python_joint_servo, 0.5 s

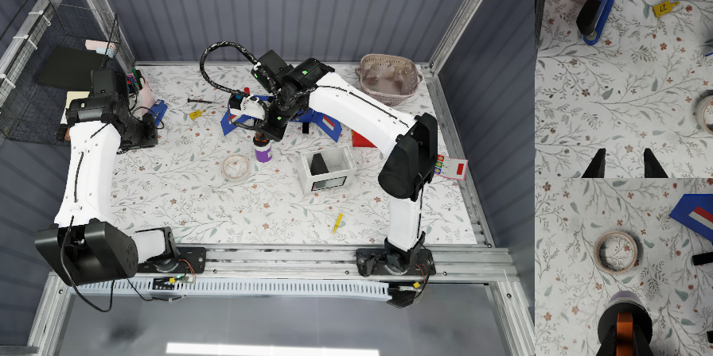R joints 48 112 110 -66 -11 -24, 284 52 187, 10 41 -91, 96 -27 -2, 11. L joints 9 66 69 -67 1 1, 257 344 202, 42 6 -91, 14 -99 0, 28. Camera -196 23 840, 47 2 -88, 1 -100 -1
right.servo_j([0.836, 1.952, 1.915, -1.153, -0.195, -0.426])
right.gripper.move(0.011)
left.servo_j([0.157, 1.155, 1.199, -1.174, 0.020, 0.015])
left.gripper.move(0.028)

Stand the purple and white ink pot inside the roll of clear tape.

right.servo_j([0.890, 2.289, 2.257, -1.179, -0.359, -0.758])
right.gripper.move(0.000)
